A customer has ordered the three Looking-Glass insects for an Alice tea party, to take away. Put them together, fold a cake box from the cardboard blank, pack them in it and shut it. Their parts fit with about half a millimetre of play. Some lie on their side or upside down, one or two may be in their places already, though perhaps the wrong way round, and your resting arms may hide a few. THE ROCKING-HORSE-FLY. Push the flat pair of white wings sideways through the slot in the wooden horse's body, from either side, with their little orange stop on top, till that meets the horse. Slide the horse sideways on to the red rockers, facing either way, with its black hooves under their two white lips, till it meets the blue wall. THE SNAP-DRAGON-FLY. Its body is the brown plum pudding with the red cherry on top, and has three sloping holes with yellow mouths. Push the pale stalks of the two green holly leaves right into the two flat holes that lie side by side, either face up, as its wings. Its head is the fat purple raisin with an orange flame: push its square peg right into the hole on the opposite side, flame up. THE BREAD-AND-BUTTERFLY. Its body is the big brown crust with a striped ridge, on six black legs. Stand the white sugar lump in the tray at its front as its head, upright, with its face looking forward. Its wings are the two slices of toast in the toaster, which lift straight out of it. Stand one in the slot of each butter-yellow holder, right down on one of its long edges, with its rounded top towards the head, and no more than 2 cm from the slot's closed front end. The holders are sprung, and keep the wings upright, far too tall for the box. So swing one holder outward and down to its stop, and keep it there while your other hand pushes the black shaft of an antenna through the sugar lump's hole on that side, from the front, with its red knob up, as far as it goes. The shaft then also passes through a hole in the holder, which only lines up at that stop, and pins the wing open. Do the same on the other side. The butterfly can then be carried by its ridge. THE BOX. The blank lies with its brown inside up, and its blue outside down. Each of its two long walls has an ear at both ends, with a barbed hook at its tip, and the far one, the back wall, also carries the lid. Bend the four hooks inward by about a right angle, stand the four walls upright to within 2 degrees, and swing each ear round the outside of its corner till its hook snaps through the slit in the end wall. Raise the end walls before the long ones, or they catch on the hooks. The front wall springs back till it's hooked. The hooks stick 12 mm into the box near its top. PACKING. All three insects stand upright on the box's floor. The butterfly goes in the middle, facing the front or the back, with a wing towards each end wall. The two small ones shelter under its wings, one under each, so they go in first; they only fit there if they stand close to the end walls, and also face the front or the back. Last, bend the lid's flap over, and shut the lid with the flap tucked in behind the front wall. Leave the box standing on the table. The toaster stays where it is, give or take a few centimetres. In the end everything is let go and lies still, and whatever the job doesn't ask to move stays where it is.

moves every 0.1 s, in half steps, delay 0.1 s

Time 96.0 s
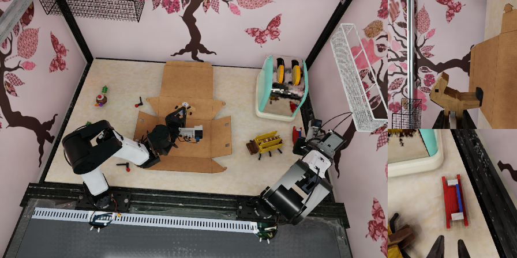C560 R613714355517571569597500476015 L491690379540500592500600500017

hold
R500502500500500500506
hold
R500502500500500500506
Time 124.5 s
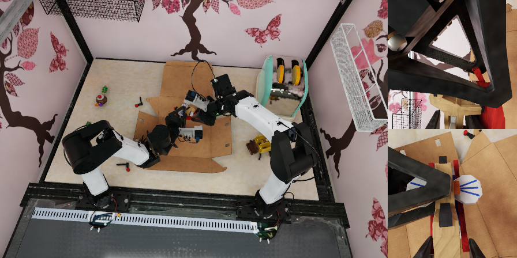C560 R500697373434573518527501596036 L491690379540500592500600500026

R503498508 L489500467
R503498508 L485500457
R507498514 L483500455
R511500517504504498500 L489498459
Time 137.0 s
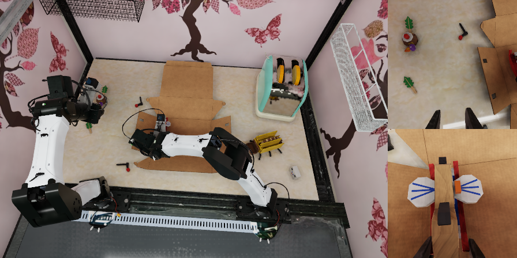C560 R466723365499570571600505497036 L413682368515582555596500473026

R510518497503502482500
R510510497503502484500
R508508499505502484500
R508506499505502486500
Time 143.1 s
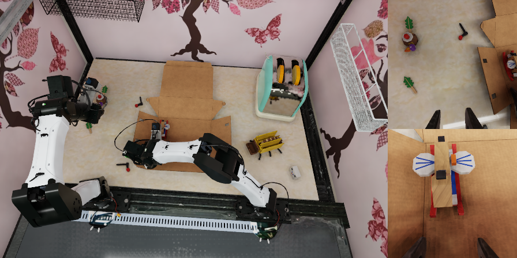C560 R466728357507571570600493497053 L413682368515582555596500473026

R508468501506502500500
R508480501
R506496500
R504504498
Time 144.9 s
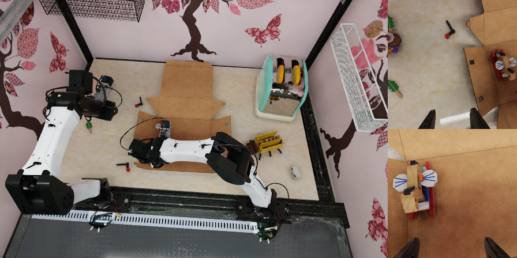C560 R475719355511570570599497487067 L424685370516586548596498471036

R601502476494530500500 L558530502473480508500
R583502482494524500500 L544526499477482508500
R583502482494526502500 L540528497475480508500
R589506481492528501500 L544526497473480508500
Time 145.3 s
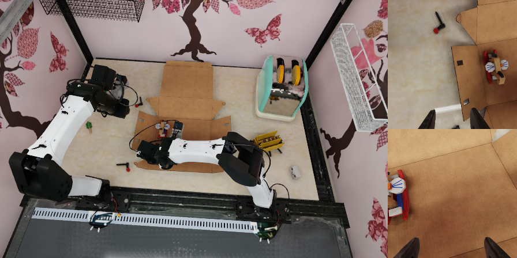C560 R486716352517571568597500476067 L434688372513592538597496476036

R602506476490530501500 L558528500471482510500
R583506480490526501500 L544528493475484510500
R584508476488526501500 L539528491475482510500
R586510473488528501500 L541526491473482510500
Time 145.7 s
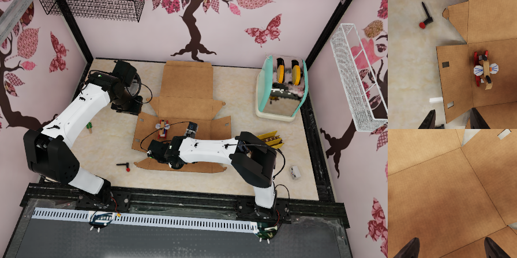C560 R498714350524572565593502464067 L444691375510595528598495481036

R604514468486530499500 L556528496469484512500
R586512471488526499500 L543530491473488512500
R586510471488526499500 L541532485471486512500
R588512469486526501500 L541528483471486512500
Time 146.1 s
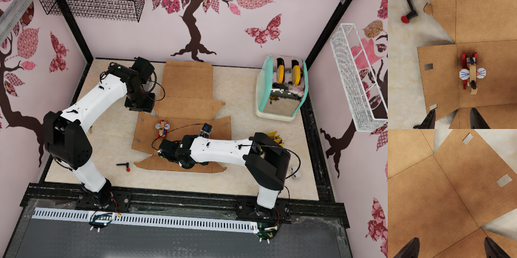C560 R510712347529574561588504452067 L454695377507598518599495486036

R604512466486530499500 L555528488469486512500
R586512469486526499500 L543530483471488512500
R584512470486526499500 L526534474473490512500
R588514465486526499500 L514534471477492512500
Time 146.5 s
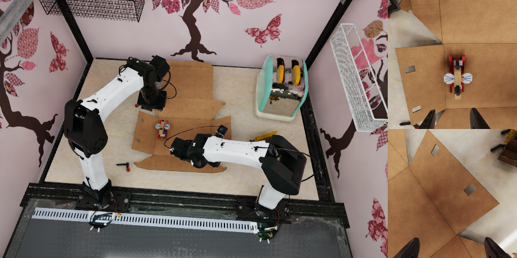C560 R522710345534576556581507442067 L464698380505599509600496492036

R603514462484530497500 L516536475479492510500
R584512466486524497500 L512532477481494509500
R584512466484524497500 L506536477485496509500
R587516463484526497500 L498534476487498509500
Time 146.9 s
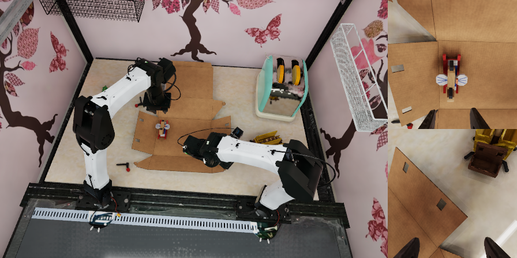C560 R534709342538578550573509432067 L467702380503600503600497495036

R603514460482528497500 L496536476489500509500
R583514464484522497500 L494538474489500509500
R581514462484522497500 L494544474489500509500
R583514460482524497500 L496546476489500509500
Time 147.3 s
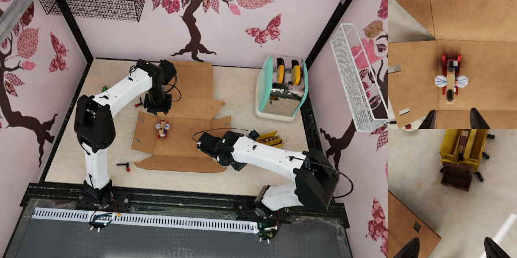C560 R546708339541580544563510423067 L467704380503600502600497496036

R599514456482528497500 L496550476491500509500
R579514462482522497500 L496544476491500509500
R577516460480518498500 L494536476491500509500
R579516460478518498500 L495524480490500507500
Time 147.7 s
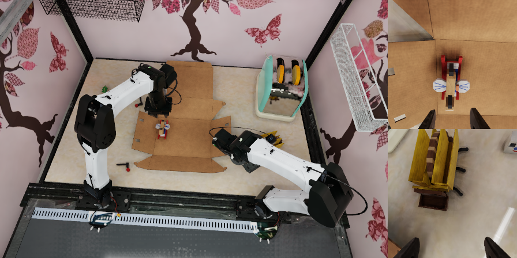C560 R559708336545581537551512414067 L467708379503600501600497496036

R593516457478522498500 L494522478491500509500
R571516461478514498500 L492522477489500509500
R567518461478512498500 L490522477489500509500
R571520461476512500500 L490522475489500509500
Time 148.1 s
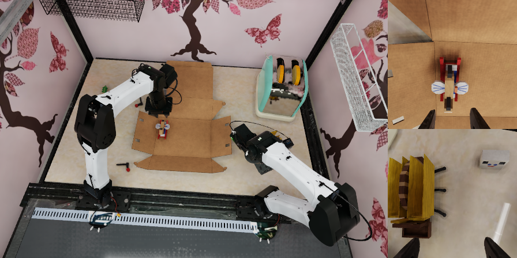C560 R572707333548582530537511408067 L467709380503600502600497496036

R575518460478514502500 L490520475489500509500
R576520464480514505500 L490520475491500509500
R572524470481510507500 L490520475491500509500
R558526476483506507500 L490520475489500509500
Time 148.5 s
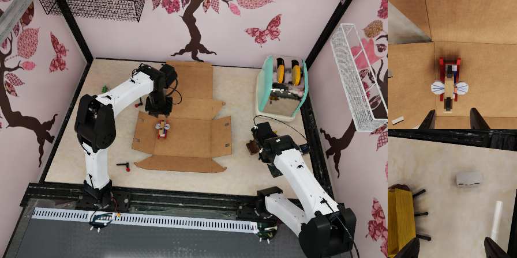C560 R586707328552584519522508403067 L467709380503600502600497496036

R549534486484500507500 L490518475489500509500
R540540495487496509500 L490518475491500509500
R534540497489496509500 L490518477491500509500
R523542506493492509500 L490518477491500509500
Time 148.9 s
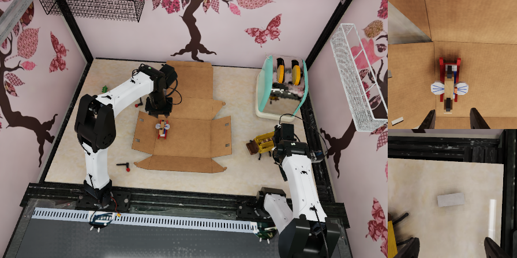C560 R596709323552585510512504401067 L468709380503600502600497496036

R511544513494490506500 L490518475489500509500
R507546514494490506500 L490518475489500509500
R503538512496492506500 L490518475489500509500
R501534510496494506500 L490518475489500509500
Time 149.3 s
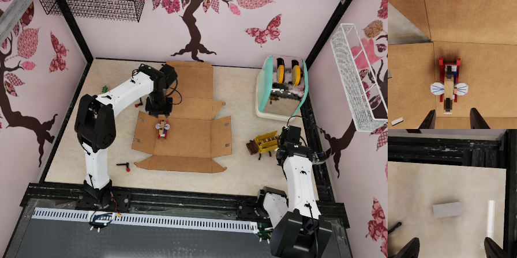C560 R599713324552585509514503401067 L468709380504600502600497496036

R501532510499494508500 L490518475489500511500
R500536506497496508500 L490518477491500509500
R500538506497496508500 L491514481493502509500
R498538506497494508500 L491510483492500507500
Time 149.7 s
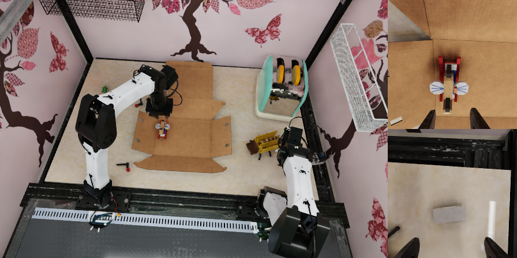C560 R601715324552585510514503401067 L468710379502600500600498496036

R500534506496494506500 L493508486494500504500
R498528506498494506500 L493508486494500504500
R496524506498496506500 L493508486494500504500
R494522504497496508500 L493508486494500504500
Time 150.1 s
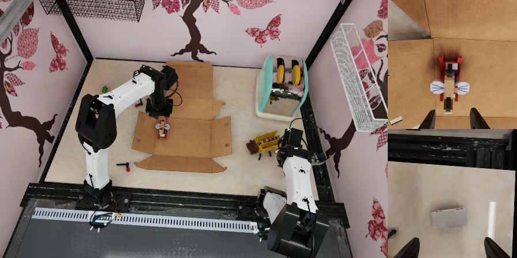C560 R601717325552585510515503401067 L468710379502600500600498496036

R492522503497496508500 L493508486494500504500
R492520501497496508500 L493506488496500504500
R492520501497496508500 L495504492
R492522501495496508500 L498502494
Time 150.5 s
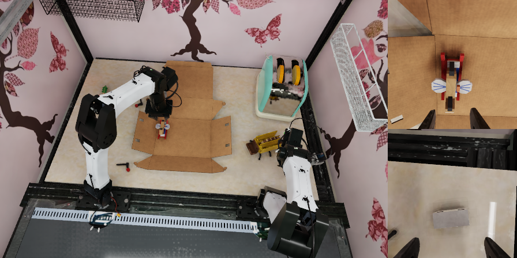C560 R602718325552585510515503401067 L467711377501600498600499496036

R492522501495496508500
R492520501497498508500
R492520501497498508500
R492520501497498508500
R492520501497498508500
R492520501496498506500
R492520501497498508500
R492520501497498508500
R502530500496498506500 L498508500
R508542501496498506500 L498520500
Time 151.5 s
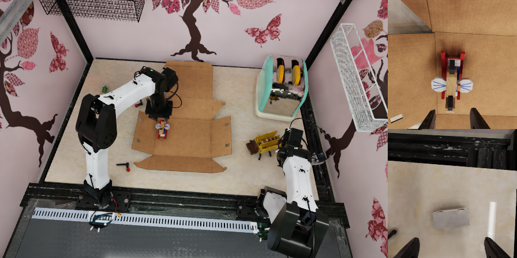C560 R602718325552585510515503401067 L467712377501600497600499496036

R514552503496498506500 L500528502500500502500
R515554507497496508500 L505528508
R511540511500494506500 L507520512
R509536513502492506500 L507524512
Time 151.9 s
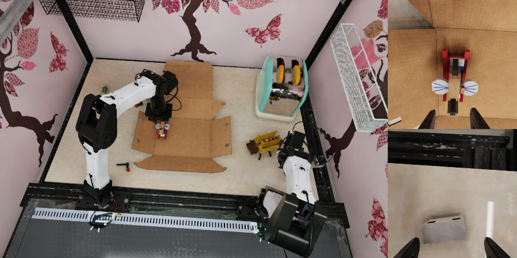C560 R604723324551586506512500401067 L466715375499600496600501496036

R507532514502492506500 L505524512
R507534512500494506500 L505524512
R503532510500494506500 L505520510
R499528508500494506500 L505520510
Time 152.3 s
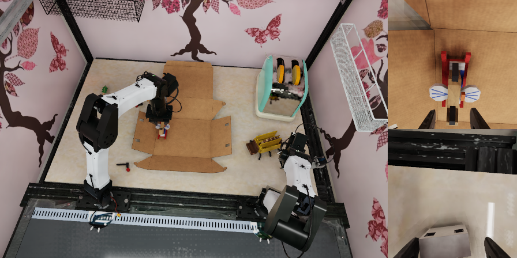C560 R607726325552585507513500401067 L466718375499600496600501496036

R496522506500494506500 L505522510
R494520504499496508500 L505524510
R494520500499496508500 L507522510504502502500
R492520501499496508500 L507516512
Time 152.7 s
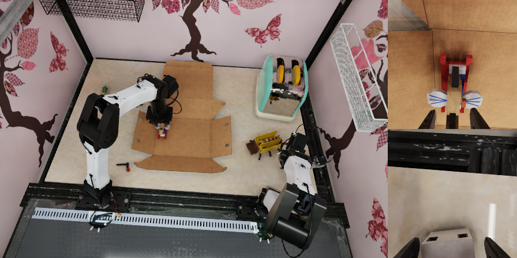C560 R607727325552585508514501401067 L466720375499600496600501496036

R492518503499496508500 L505512510
R492518503499496508500 L503508510
R492518503499496508500 L503506510
R492518503499496508500 L503506510
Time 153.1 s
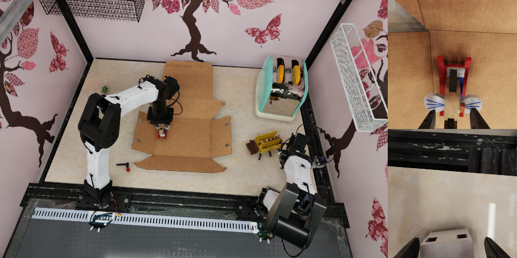C560 R607727325552585508514501401067 L467721375498600496600501495036

R492518503499496508500 L503506510
R492518501499496508500 L503506510
R492516501498496506500 L503506510
R494512500 L503504508
R496510500 L502502506
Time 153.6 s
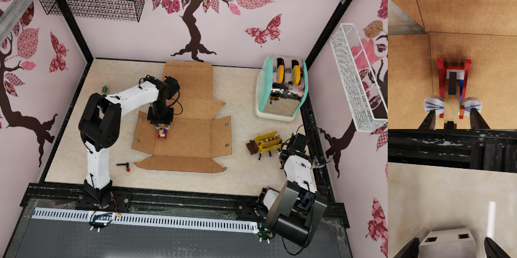C560 R607728325550586508515501401067 L467722376498600497600502495036

R496508500 L500500506
R496508498 L500500504
R496508498 L500500504
R496508498 L500498504
R496508498
R496508498
R496508498
R496508498
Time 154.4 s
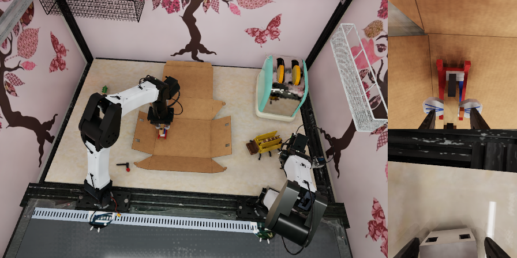C560 R607728326549587508515501401067 L467722376498600497600502495036

R498506498
hold
hold
hold
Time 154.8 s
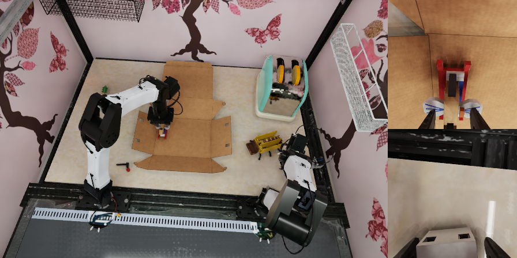C560 R606729325549587508516501401067 L467722376498600497600502495036

R500500500500500500495 L500498502500500500495
R500500500500500500495 L500498500500500500495
R500500500500500500494 L500498500500500500494
R500500500500500500494 L500498500500500500494
R500500500500500500494 L500498500500500500494
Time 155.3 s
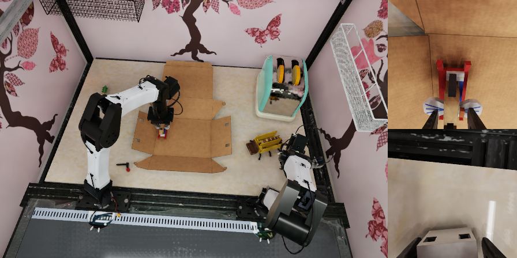C560 R606729326549587509516501401061 L467722376498600497600502495030

R500500500500500500494 L500498500500500500494
R500500500500500500494 L500498500500500500494
R500500498500500500494 L500498500500500500494
R500500500500500500494 L500498500500500500494
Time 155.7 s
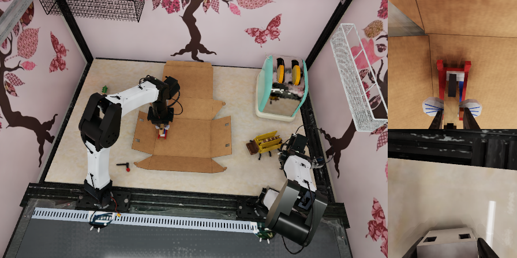C560 R606729326549587509516501401052 L467722376498600497600502495021

R500500500500500500494 L500498500500500500494
R500500500500500500494 L500498500500500500494
R500500500500500500494 L500498500500500500495
R500500500500500500494 L500498500500500500495
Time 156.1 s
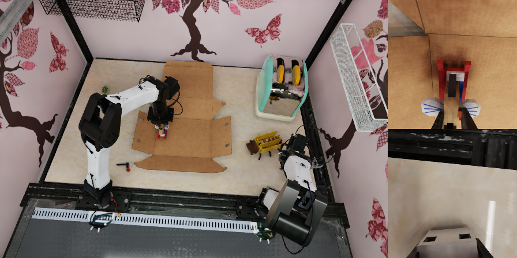C560 R606729325549587508516501401046 L467722376498600497600502495018

R500500500500500500495 L500498500500500500507
R500478500500500500495 L502500500
R500456498500500500507 L504500500
R500456498 L504500500
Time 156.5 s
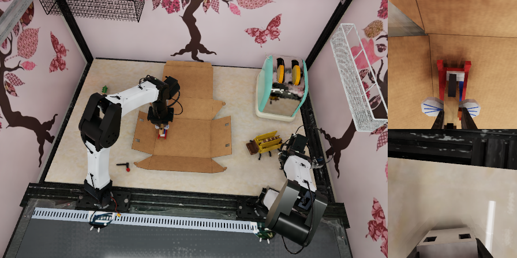C560 R606729325548587508516500401046 L467722376498600497600502495018

R502446504 L506500500
R500450500 L506500500
R500448498 L506502500
R502458500 L506502498
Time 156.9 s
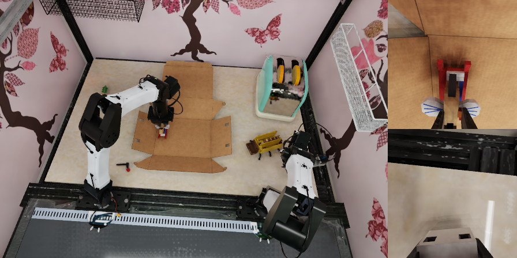C560 R606723325548587508516501401046 L467722376498600498600502495018

R500464498 L506502496
R500468498 L506502496
R500464500 L506502498
R502462504 L506502498
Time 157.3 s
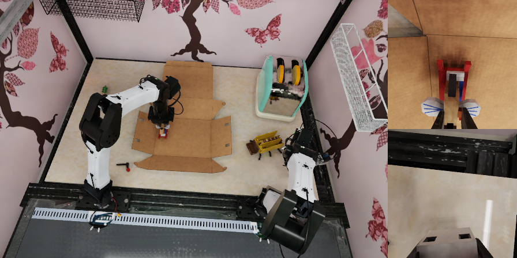C560 R606719325548587508516500401046 L467722376498600497600502495018

R502462502 L506502498
R502464502 L506502498
R502466502 L506502498
R502472504 L506502498
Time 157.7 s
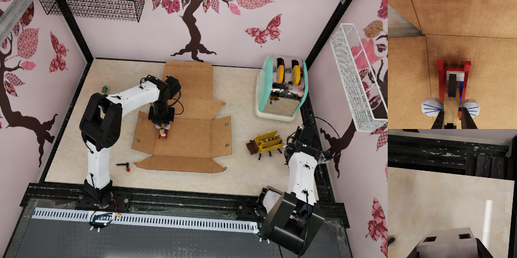C560 R606716325548587508516500401046 L468722376498600497600502495018

R502478502 L504502498
R502480504 L504502498
R504480504
R504480506
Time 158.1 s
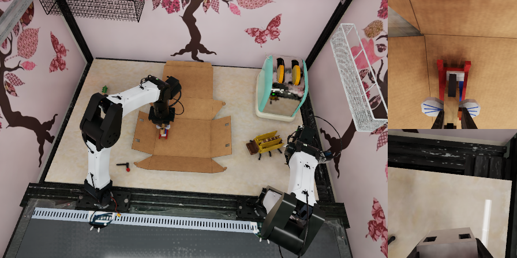C560 R606716325548588507516499401046 L468722376498600497600502495018

R504478506
R504478506
R504478506
R505478508
R505480508
R504482506
R502488502
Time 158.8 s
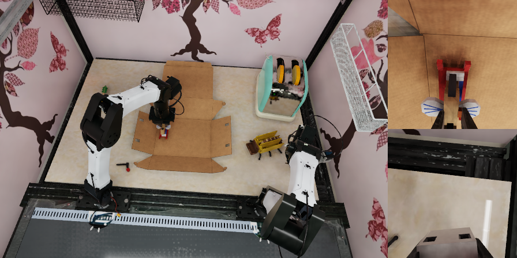C560 R606714325548587508516500401046 L468722376498600497600502495018

R502488502
R502488504
R502490504
R502490504
R502490504
R502490504
R502490504
R502490504
R502492502
R500496500
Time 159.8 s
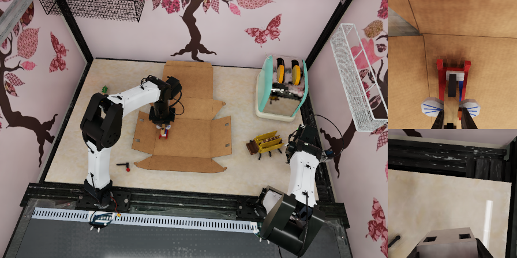C560 R606713325548587508516500401046 L468722376498600497600502495018

hold
hold
hold
R477486512500498500500 L500500500500500500514
